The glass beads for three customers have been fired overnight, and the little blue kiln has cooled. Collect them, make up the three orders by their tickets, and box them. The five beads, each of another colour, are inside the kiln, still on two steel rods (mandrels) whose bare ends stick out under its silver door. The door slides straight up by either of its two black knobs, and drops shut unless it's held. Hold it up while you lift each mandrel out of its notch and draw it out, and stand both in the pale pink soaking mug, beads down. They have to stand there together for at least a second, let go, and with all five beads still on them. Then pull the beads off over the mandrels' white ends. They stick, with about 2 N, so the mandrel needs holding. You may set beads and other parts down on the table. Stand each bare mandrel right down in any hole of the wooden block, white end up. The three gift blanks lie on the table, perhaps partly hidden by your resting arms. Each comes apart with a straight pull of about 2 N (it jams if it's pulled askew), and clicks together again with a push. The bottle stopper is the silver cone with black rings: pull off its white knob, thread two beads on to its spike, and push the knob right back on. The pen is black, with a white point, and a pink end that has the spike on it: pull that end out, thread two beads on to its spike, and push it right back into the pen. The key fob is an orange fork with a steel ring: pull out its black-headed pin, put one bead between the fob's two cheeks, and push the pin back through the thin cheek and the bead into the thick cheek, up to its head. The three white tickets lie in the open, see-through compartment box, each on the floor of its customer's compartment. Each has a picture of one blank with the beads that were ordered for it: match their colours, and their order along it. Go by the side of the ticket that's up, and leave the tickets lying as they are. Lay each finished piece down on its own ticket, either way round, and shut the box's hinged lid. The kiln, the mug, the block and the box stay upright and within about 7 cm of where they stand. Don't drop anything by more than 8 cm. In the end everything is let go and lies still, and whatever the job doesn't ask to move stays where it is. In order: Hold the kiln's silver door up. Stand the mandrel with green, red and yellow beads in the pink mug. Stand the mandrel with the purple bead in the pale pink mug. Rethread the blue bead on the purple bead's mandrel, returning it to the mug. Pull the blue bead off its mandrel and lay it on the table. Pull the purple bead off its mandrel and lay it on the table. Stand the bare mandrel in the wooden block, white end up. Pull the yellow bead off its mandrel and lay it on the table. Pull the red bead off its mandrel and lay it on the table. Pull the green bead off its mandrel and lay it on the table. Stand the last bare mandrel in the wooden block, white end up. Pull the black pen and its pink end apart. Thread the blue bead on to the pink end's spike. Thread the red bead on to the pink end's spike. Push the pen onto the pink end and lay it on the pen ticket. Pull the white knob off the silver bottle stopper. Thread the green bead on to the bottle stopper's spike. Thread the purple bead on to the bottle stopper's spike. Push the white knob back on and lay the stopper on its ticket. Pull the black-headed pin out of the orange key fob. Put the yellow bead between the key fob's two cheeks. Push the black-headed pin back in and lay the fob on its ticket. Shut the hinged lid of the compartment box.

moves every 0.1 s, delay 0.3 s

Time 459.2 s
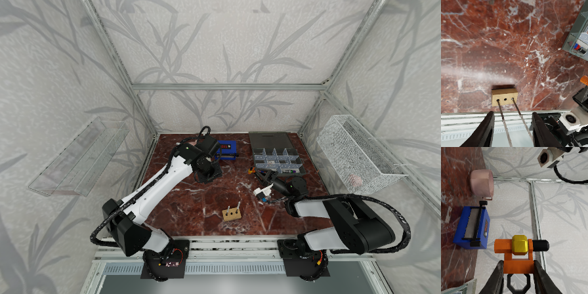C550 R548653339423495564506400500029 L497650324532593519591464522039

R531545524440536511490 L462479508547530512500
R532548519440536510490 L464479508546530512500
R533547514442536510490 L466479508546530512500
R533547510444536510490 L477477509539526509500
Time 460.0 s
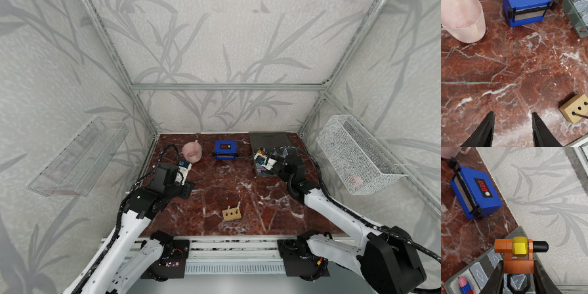C550 R561649360469541586557435551028 L469651320533572560590495457039

R539551494447536510490 L508477508512505497500
R538552490447535510490 L506478507511503497500
R537553486447535510490 L506478507510503497500
R536554483446534511490 L505481506509502497500
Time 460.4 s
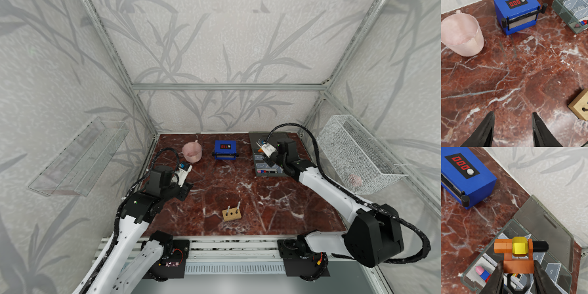C550 R567654369484564575578461550028 L470651321536570561587499450039

R534553479446534511490 L504485505507501497500
R532551476446533512490 L502489503505500498500
R529549471446532512490 L501493502
R522541463452526511490 L500497501
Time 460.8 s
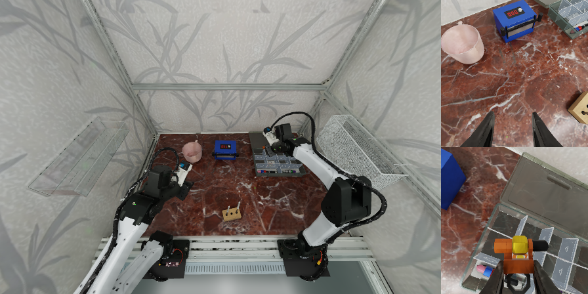C550 R578663380495585553595487530028 L471647322539565565586500448039

R515533455457521509490
R506522447464513506490
R500512449471507504490
R497510450475503502490
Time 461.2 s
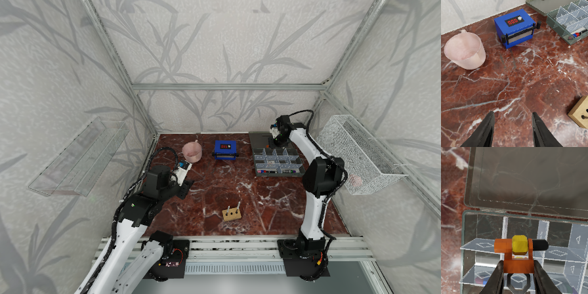C550 R587674387495596527600505502028 L471646323540563567586501448039

R498510454477502501490
R499510457479501501490
R498509459480501501490
R499510461481501501490
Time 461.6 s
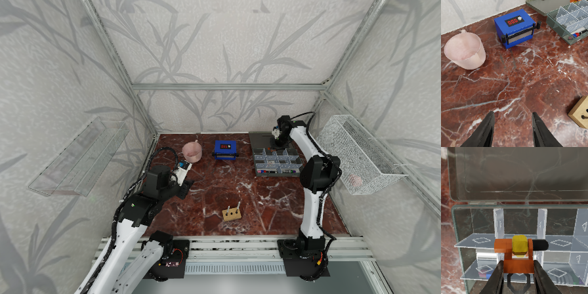C550 R587675384493597522600507498029 L471646323540563567586501448039

R499509463482500500490
R500507467484500500490
R501505471486500499490
R501502475489500499490
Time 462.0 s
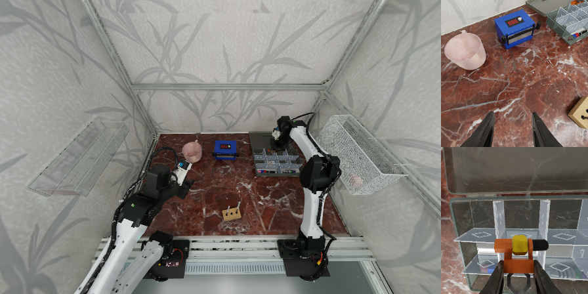C550 R587676381492598516600508497029 L471646323540563567586501448039

R501501480491500499490
R501501484493499499490
R501500489495500500490
R501500494
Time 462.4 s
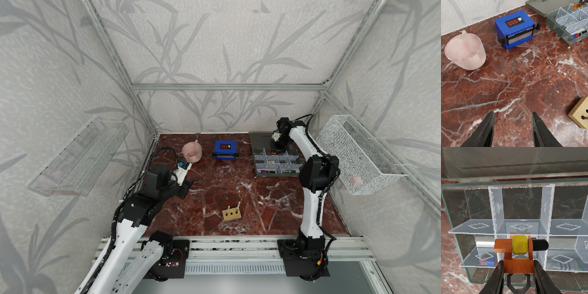C550 R587677377492599508600508496029 L471646323540563567586501448039

R500500497
hold
hold
hold
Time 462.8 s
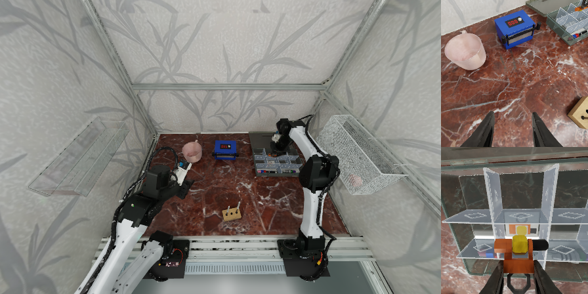C550 R587677374493600505600508496029 L471646323540563567586501448039

hold
R500501500
R500502499501499500490
R499503499
R499502498
R499500499
R499499500
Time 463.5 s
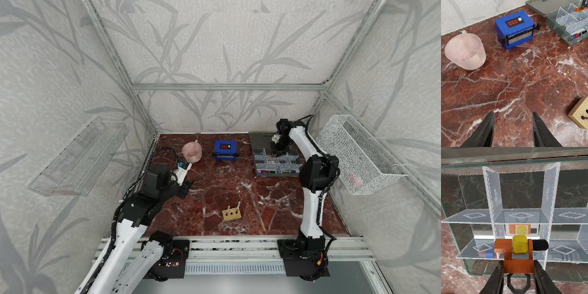C550 R587678374492600504600508496029 L471646323540563567586501448039

R498499500
R498498501503498500490
R498499501503498500490
R499500501503498500490
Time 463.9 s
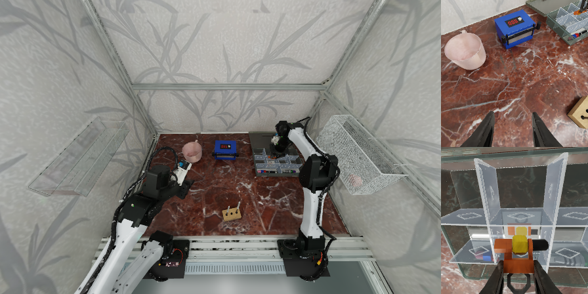C550 R587681374493600503600508496029 L471646323540563567586501448039

R499500502503499500490
R499500502503499500490
R499500502503499500490
R500502502
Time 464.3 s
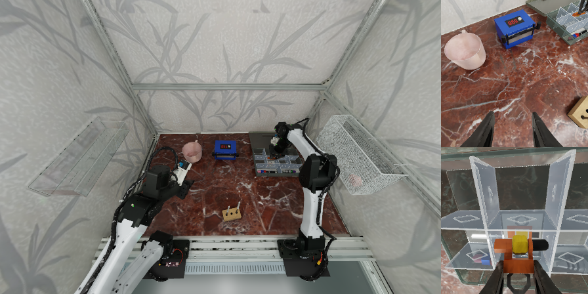C550 R587683374493600503600508496029 L471646323540563567586501448039

R500502502
R499503502
R500504502
R500505502
